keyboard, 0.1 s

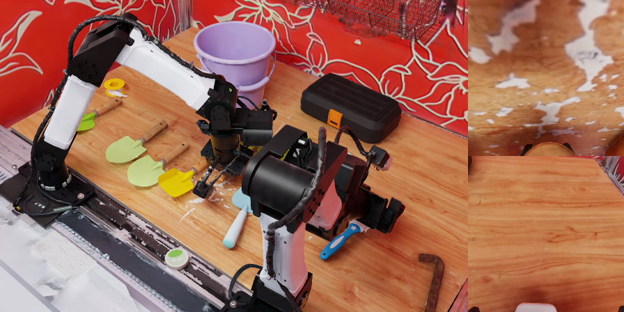R 304 788 771, 70 44 57, 67 -13 -73, 92. L -5 834 905, 7 94 33, -85 -12 52, 21. Camera 856, 0 66 75, 100 -1 0

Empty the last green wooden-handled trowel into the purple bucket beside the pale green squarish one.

L> a3 r17 w5 q1 l1 x11
